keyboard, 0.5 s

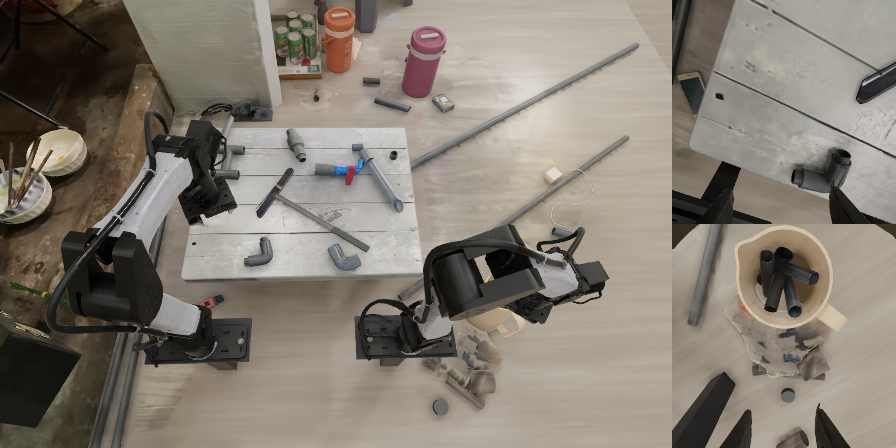R 416 865 254, 7 99 11, 84 0 -55, 40. L -259 763 427, -4 100 8, 89 0 46, 58. Camera 1177, 1 88 47, 100 -2 0

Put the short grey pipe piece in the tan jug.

esc
